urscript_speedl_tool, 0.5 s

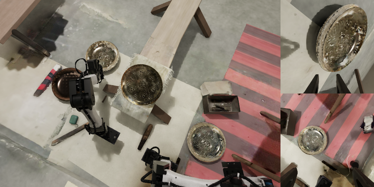R 397 747 -155, 49 87 6, 11 0 -99, 94. L -290 1073 477, -5 81 59, -15 -59 79, 30. Camera 1218, 0 96 27, 100 0 0

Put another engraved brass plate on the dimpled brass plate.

speedl(in_tool([0.000, 0.000, 0.000, 0.00, 0.00, 0.00]), a=5) # right
rq_move(0) # right
speedl(in_tool([-0.002, 0.002, 0.007, 0.00, 0.00, -0.01]), a=5) # left
rq_move(173) # left
